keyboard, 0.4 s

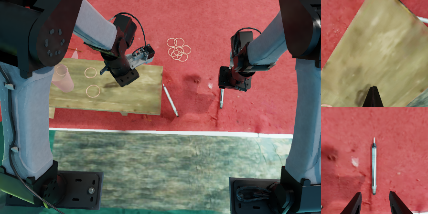R 230 757 319, 2 99 15, 99 0 -14, 43. L -127 699 318, 5 100 5, 57 1 -82, 0. Camera 848, -2 96 30, 100 2 0

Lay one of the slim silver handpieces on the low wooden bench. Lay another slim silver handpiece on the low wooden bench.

R> x1 L> d48 r14 s13 i8 q14 l1 z15
